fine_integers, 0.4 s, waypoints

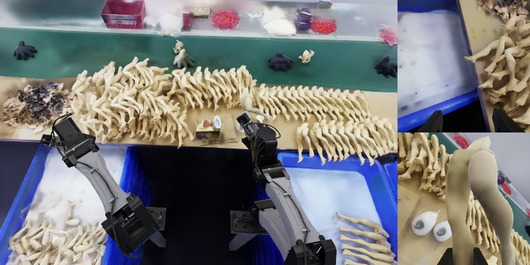R 307 -204 206, 95 -5 -32, 18 -75 64, 20. L 191 427 188, 43 48 -76, 90 -22 37, 49. Camera -192 -5 951, 52 1 -85, 4 -100 1
30671,-20375,20636,21116,7579,14801,1980,19148,42706,18790,-21504,-19085,-10486,4946

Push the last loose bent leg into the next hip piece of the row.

30677,-29338,17622,22681,1424,15140,0,7088,51083,11242,-18650,-18373,-6772,4998
